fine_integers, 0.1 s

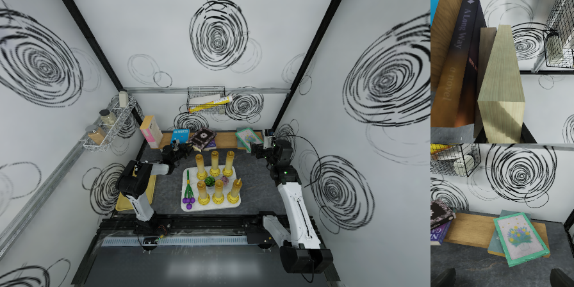R 335 -279 347, 93 17 -33, 18 -98 0, 90. L 454 112 173, 73 -68 -8, 6 -6 100, 25. Camera -110 -40 885, 63 -1 -78, -1 -100 0
33535,-27879,34695,-24713,-2176,-17528,8980,45400,11200,17349,15580,6643,6230,2457

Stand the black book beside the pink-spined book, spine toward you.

33530,-27872,34684,-24720,-2181,-17509,8999,43816,10436,16893,16227,4628,4291,833
